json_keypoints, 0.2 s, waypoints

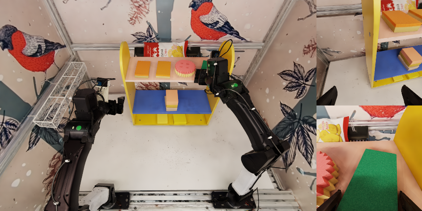R 478 -182 419, 91 -9 -41, -10 -100 0, 86. L 344 262 397, 91 -19 -37, -20 -98 -1, 93. Camera -122 57 898, 64 0 -77, 0 -100 -1
{"right": {"points": [369.2, -171.2, 467.9, 483.3, -129.2, 418.7, 472.9, -234.5, 418.7]}, "left": {"points": [234.7, 284.1, 441.2, 332.6, 206.4, 396.7, 355.4, 317.2, 397.4]}}

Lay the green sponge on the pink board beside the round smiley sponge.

{"right": {"points": [330.1, -173.6, 479.7, 444.7, -131.5, 431.8, 434.5, -236.7, 431.6]}, "left": {"points": [234.1, 282.8, 441.4, 332.5, 205.6, 396.7, 354.8, 317.6, 397.9]}}
